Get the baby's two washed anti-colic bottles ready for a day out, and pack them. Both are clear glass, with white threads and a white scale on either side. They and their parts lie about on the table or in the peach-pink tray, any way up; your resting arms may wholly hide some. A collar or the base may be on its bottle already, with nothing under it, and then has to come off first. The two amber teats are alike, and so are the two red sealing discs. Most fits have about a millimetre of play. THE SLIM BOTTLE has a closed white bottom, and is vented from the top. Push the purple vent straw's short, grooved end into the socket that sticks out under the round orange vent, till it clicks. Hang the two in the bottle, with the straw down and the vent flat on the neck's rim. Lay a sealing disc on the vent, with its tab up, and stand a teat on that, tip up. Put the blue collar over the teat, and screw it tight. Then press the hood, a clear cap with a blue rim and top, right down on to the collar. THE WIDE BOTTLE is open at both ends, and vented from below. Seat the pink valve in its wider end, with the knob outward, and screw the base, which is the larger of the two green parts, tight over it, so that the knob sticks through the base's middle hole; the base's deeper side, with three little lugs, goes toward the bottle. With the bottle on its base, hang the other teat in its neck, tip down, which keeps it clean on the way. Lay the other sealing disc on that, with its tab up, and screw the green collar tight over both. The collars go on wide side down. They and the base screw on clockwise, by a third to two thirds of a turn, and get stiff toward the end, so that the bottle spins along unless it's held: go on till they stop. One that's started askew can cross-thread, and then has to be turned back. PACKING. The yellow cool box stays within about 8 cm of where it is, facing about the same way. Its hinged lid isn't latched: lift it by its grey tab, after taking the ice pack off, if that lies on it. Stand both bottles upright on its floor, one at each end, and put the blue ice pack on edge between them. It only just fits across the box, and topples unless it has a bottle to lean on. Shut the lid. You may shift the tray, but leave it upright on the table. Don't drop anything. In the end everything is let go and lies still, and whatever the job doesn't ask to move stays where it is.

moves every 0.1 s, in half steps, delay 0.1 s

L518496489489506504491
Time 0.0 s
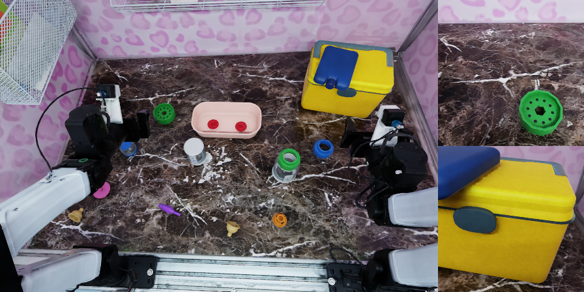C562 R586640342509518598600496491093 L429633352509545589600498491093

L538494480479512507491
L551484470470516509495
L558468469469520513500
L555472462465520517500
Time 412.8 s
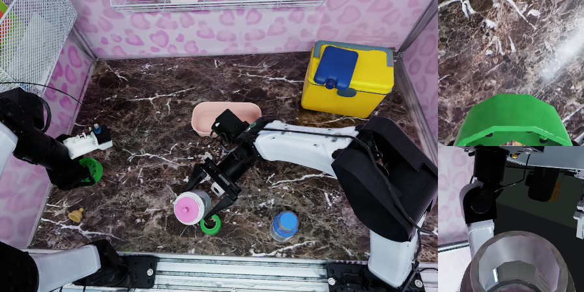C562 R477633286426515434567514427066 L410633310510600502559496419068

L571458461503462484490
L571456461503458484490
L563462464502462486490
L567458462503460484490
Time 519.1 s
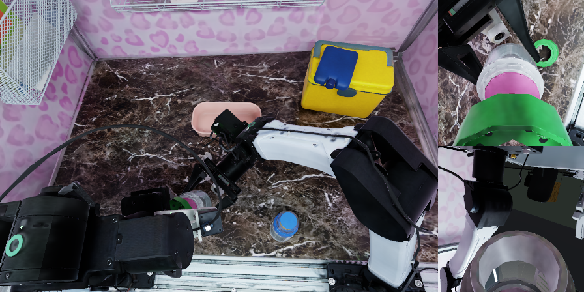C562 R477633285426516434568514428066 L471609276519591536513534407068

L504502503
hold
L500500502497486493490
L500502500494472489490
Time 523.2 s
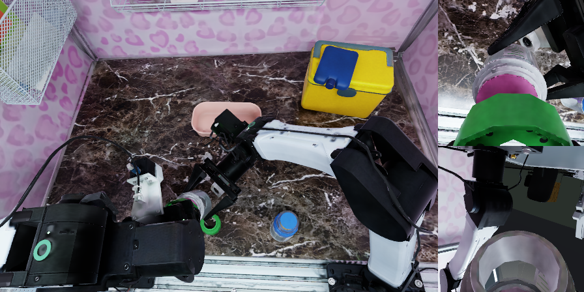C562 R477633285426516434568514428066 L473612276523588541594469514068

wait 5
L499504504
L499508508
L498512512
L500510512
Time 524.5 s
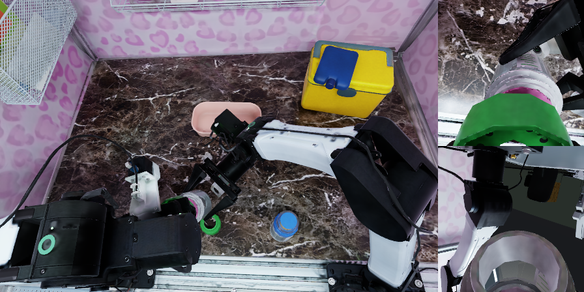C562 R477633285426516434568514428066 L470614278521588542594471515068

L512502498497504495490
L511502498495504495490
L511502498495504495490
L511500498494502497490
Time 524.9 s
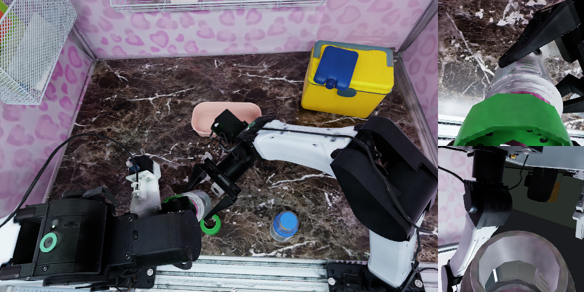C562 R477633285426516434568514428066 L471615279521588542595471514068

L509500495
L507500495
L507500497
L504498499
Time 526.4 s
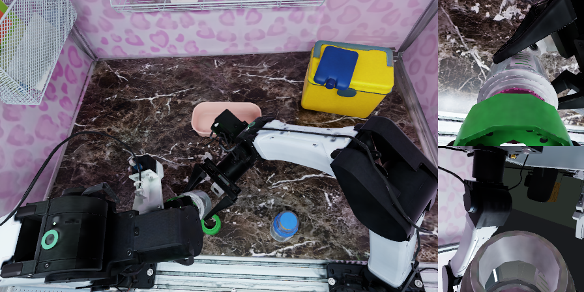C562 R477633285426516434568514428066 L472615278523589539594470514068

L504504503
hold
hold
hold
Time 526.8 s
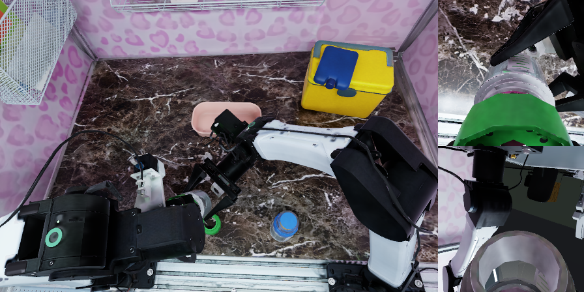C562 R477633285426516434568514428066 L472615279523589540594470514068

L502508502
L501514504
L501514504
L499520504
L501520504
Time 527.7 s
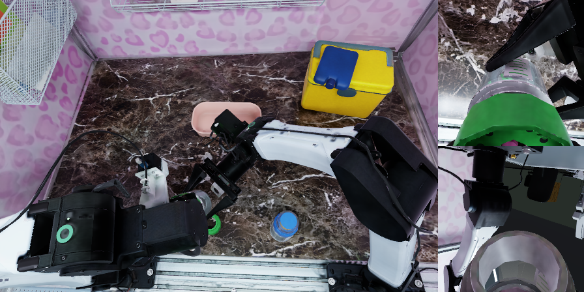C562 R477633285426516434568514428066 L473617280523589540594469514068

L501518504
L502516502
L502518502
L502518502
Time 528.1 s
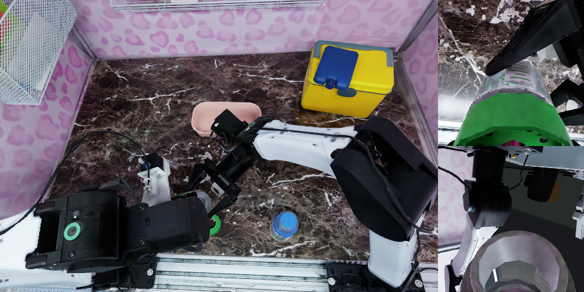C562 R477633285426516434568514428066 L474619281523589540594470514068

L502518502
L502516502
L500500500
L500500500
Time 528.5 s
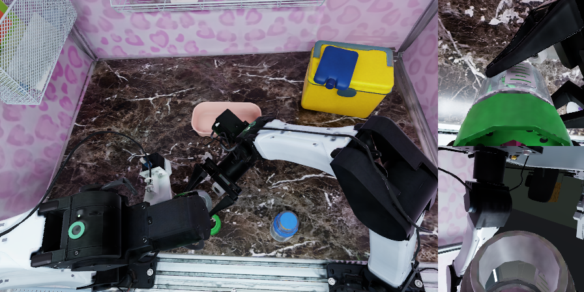C562 R477633286426516434567514427066 L474620282523589540594469514068

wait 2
L500502498
L499504496500500498490
L499504496
L499506494
L499504496
L499504496
L498506498
L498504498
L498506498
L498504498
L498504498
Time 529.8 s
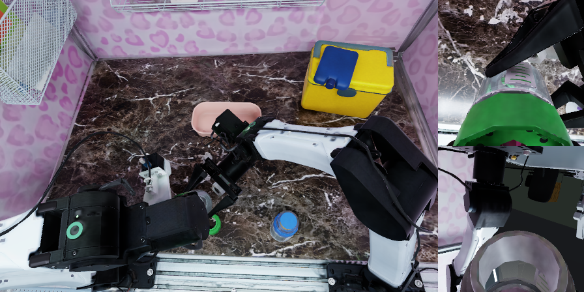C562 R477633286426516434567514428066 L474620282524589540594468514068

L498504500
L498504500
L498504500
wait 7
L498504500504520511490
L498504500509542520490
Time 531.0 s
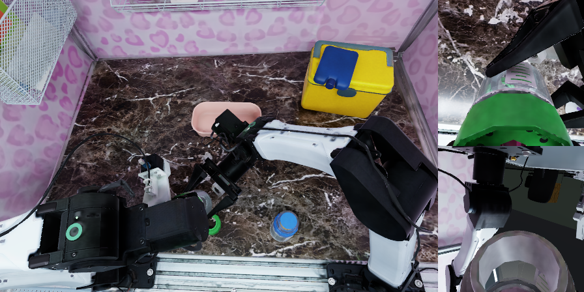C562 R477634286426516434568514428066 L474620281524588540594468514068

R500496502 L498504500514558529490
R500496502 L498504500517568533490
R500496502 L498504500517572533490
R500496502 L498506500517576535490
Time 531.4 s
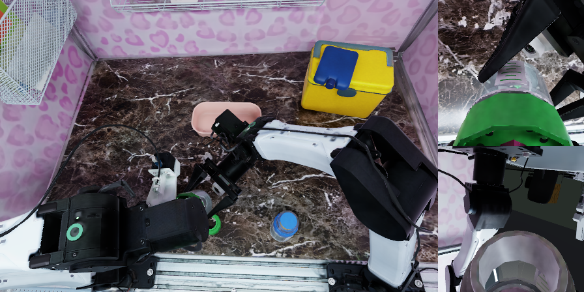C562 R477634286426517435568514428066 L474620282524589539597479490068

R500496502 L498506500519576535490
R500496500 L498506498518578537490
R500496500 L498506498516578537490
R500496500 L498508498516578537490
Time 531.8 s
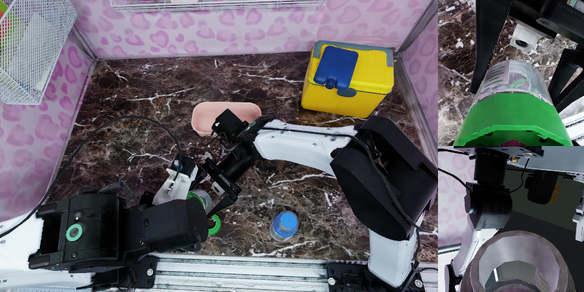C562 R477634286426517435567515428066 L474620282524589539589496456068

R500496500 L496508497516578537490
R500496498 L498508498516578537490
R500496498 L498508498516578537490
R500496498 L499510496516578537490
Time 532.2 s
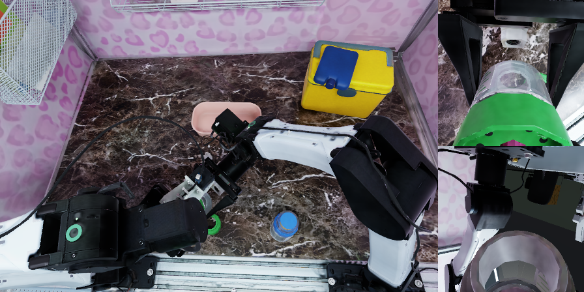C562 R477634286426517435567516428066 L474620282523589539568514428068

R500496498 L499510496514578537490
R500496498 L499510496514578539490
R500496498 L498510498514576539490
R500496498 L499512496514576539490
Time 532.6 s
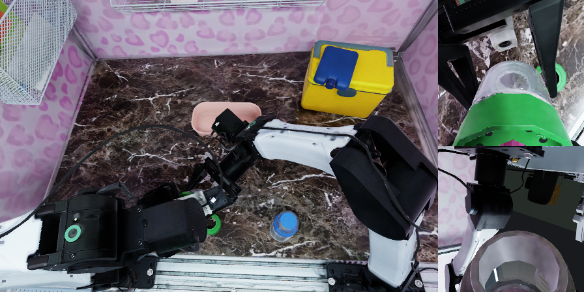C562 R477634286426517435567515428066 L474620282522590539535530411068

R500496498 L498512498514578539490
R500496498 L498512498514578539490
R500496498 L496514497514578539490
R498496498 L496514497514576539490
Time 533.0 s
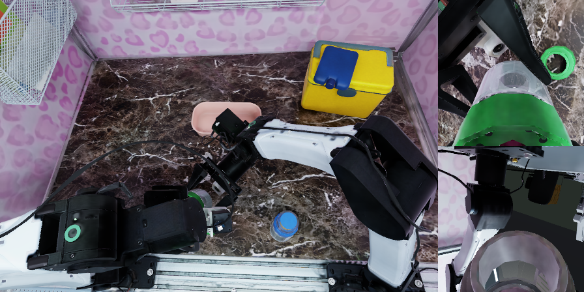C562 R477634286426517435567515427066 L474621282520590539496541409068

R498496498 L496514499514576539490
R498496498 L496514499514576539490
R498496498 L496514499514576541490
R498496498 L496516499514574541490
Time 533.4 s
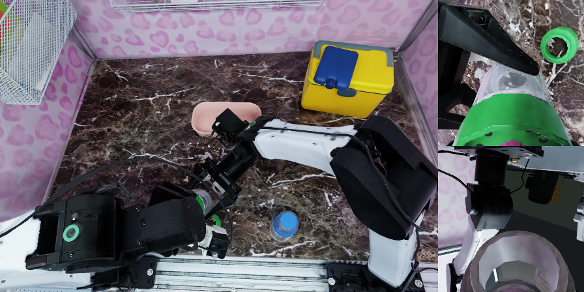C562 R477634286426517435567514427066 L474621282520590540459545420068

R498496498 L498516500514574541490
R498496498 L498516502514574541490
R498496498 L498516502514576539490
R500496498 L498514502514576539490
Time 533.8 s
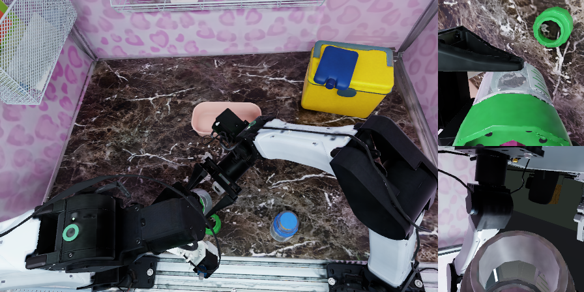C562 R477634287426517435567514427066 L474621282519589541428541444068

R501496496 L498516502514576539490
R501496496 L498518502516574541490
R501496496 L498516502516574541490
R501496496 L498516502516574541490
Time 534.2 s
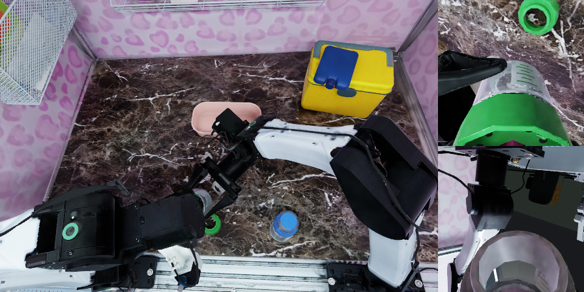C562 R477634287426517435567514427066 L474621282519589542408531476068

R501496496 L498516502514576539490
R501496496 L498516502514576539490
R499496496 L498516502509556530490
R501496496 L498516502505534521490
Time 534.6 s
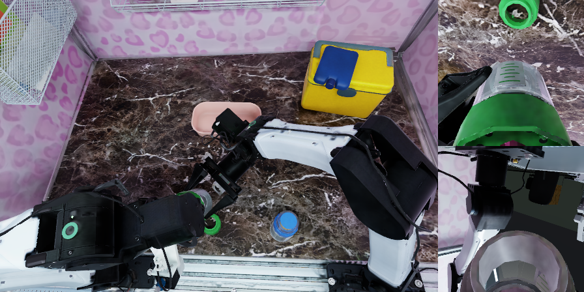C562 R477634287426517435567514427066 L474621282519588543402516511068

R501496496 L498514502502518514490
R501494496 L498514502500510510490
R501496496 L498514502499506508490
R501496496 L498514502499504508490
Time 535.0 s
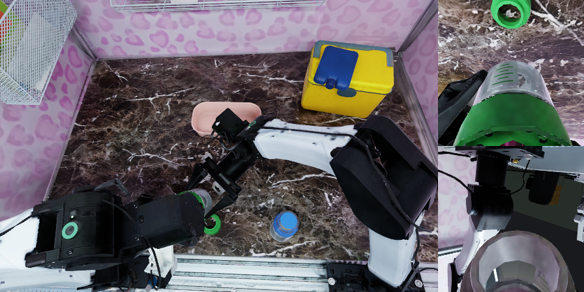C562 R477634287426517435567514427066 L474621282520588543403511522068

R501496496 L498514502497502506490
R501496496 L498514502497502506490
R501496496 L496508499497502506490
R501496496 L494502497497502506490
R500496498 L494502497497502506490
R500496498 L495498495497502506490
R500496498 L493492493497502506490
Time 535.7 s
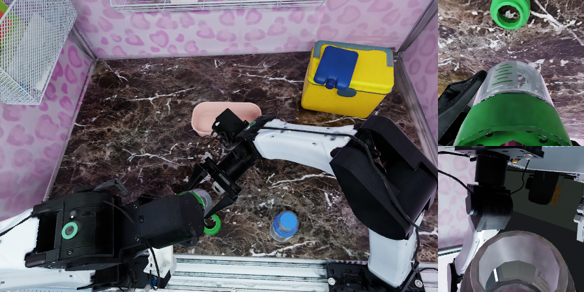C562 R477634286426517435567514427066 L474621281520588543403511522068

R500496500 L493490493
R500496502 L491486494
R501498504 L491486494
R501500504 L491488494
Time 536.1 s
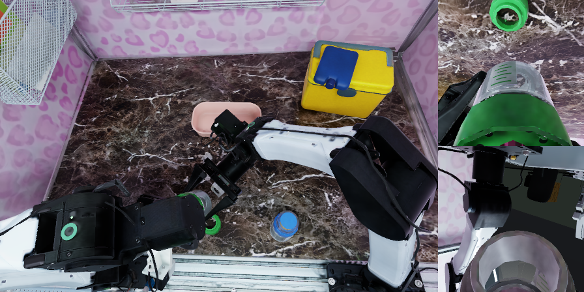C562 R477633286427516434568514428066 L474620281519589542403509524068

R501502506 L493484493
R501504506 L491482492
R501506506 L491482494
R501510508505504495490 L489484494
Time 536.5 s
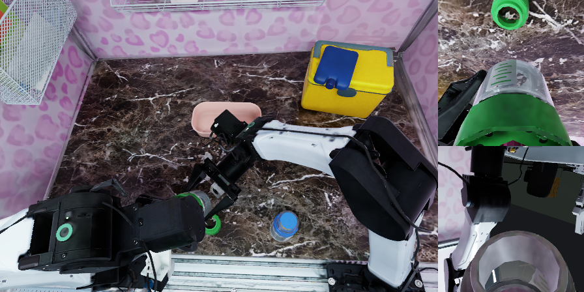C562 R477632285427512433568514428066 L474619280519589542403509524068

R500514510507504495490 L489486494
R500514510507504495490 L489488494
R503516509505504493490 L489490494
R501518506505504493490 L491492494
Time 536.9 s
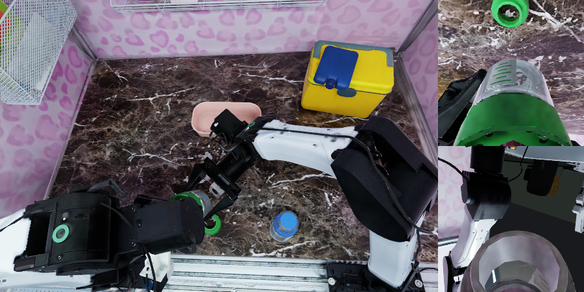C562 R477631285427512433568514428066 L474618280519588543403509523068

R501518504505504493490 L491492494
R501518504505504493490 L491492494
R501522504503502492490 L493496495
R504522503503502492490 L492498497
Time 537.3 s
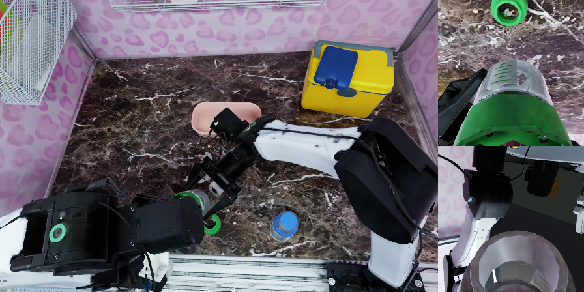C562 R476630285426513434568515428066 L473617280518589543403509523068

R504520503501502494490 L494500497
R502516500
R502512500 L504496501
R500508500 L506496503
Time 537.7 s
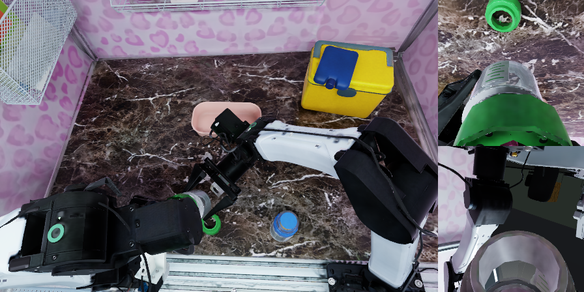C562 R477632285426515434567515428066 L472617279516590541403507523068

R500504502 L506496503
R500504502 L506496503
R500504502 L506496503
R500504500 L506496503
R500504500 L504496503
R500504500 L504496503
R500504500 L504498503
R500504500 L504498501
L504498501
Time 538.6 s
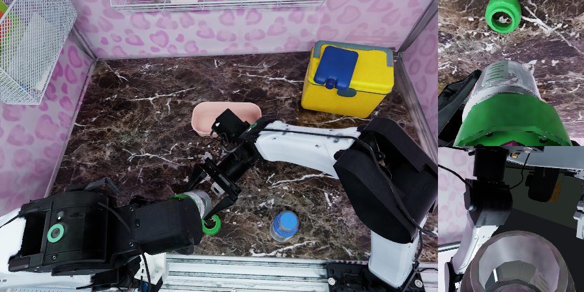C562 R477633286426515435567515427066 L472617279516590541403507523068

L502498502
L502498502
hold
hold
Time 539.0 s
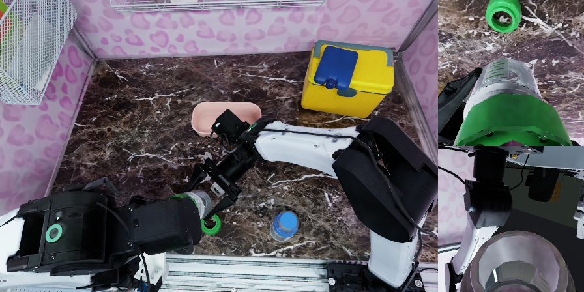C562 R477633286426515435567514427066 L472617279516590541403507523068

hold
hold
hold
hold
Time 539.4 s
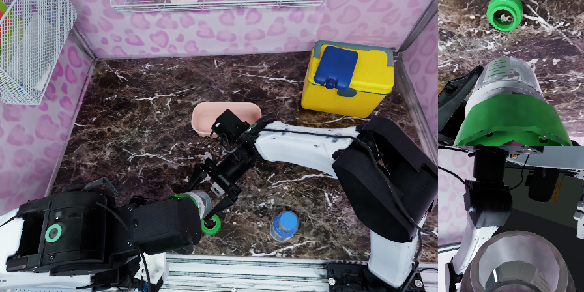C562 R477633286426515435567514427066 L472617279517590541403508523068

hold
L497486493500498500490
L496470489498496498490
L496460489495488491490
L493462493492482489490
L494474501486472486490
L499478504481468481490
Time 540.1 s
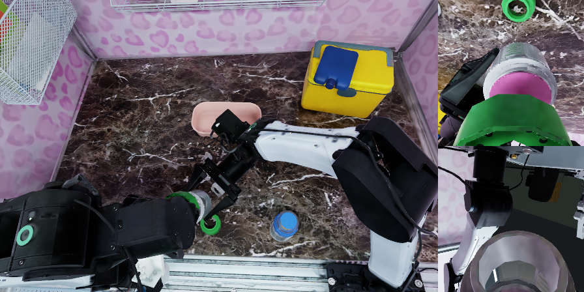C562 R477633286426515435567514427066 L473610278522588542403515519068

L505478509478464474490
L509476509477462470490
L513472508475464466490
L519466509474464459490
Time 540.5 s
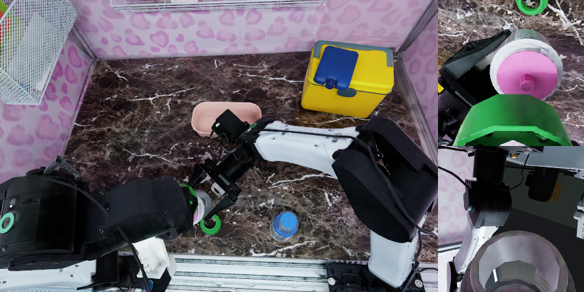C562 R477633286426515434567514427066 L473606281524588540403526500068

L521462509474464457490
L523460510475464455490
L524456512477466456490
L524454514477466454490
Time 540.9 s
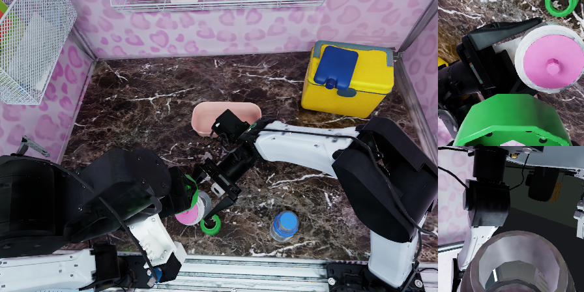C562 R477633286426515434567514427066 L474601284532587538412542479068

L524448516477468452490
L524446516478468450490
L524440516480470450490
L523438518480470448490
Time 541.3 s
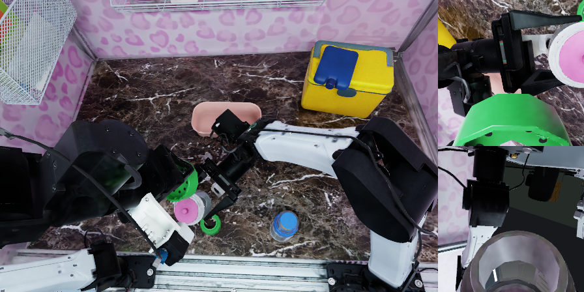C562 R477633286426515434567514427066 L474595289542582538427555460068

L521434520480472448490
L517430521480472446490
L517424519483474445490
L515422519483474445490
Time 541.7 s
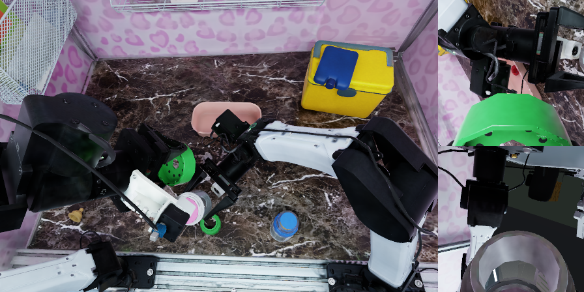C562 R477633286426515434567514427066 L474587293551576541448565445068

L518432525482476446490
L521444532482478450490
L524460524486488461490
L529476521489496470490
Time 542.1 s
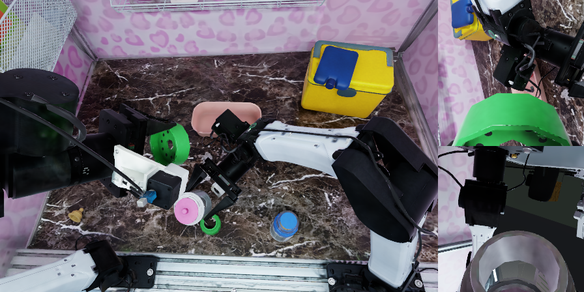C562 R477633286426515434567514427066 L473580298559567545471569434068

L529488519490500476490
L529498523491500480490
L527504521490500484490
L527506519490502486490
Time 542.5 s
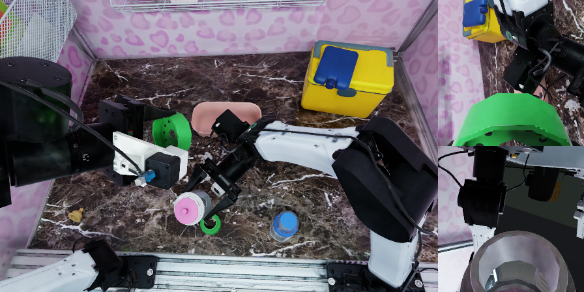C562 R477633286426515434567514427066 L474579301562564545479569431068

L525504518492502487490
L523506518492500487490
L521506518492500487490
L522502514494502487490
